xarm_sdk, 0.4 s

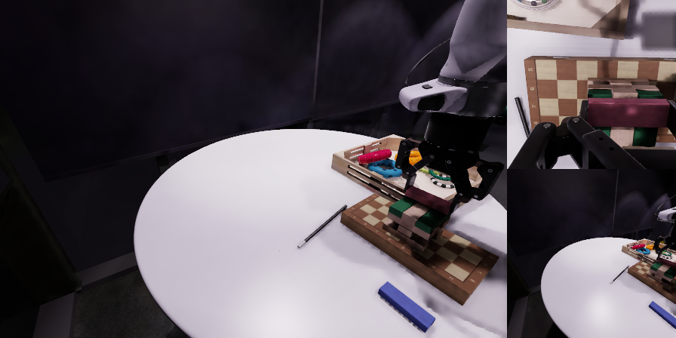R 439 107 100, 0 -1 -100, -99 -10 0, 74. Camera 257 557 387, 78 -38 -49, -46 -89 -4
arm.set_servo_cartesian([439.1, 106.7, 99.9, 179.9, -0.5, -84.0])
arm.set_gripper_position(714)

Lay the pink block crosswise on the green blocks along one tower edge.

arm.set_servo_cartesian([439.1, 104.5, 99.9, 179.8, -0.4, -84.1])
arm.set_gripper_position(470)
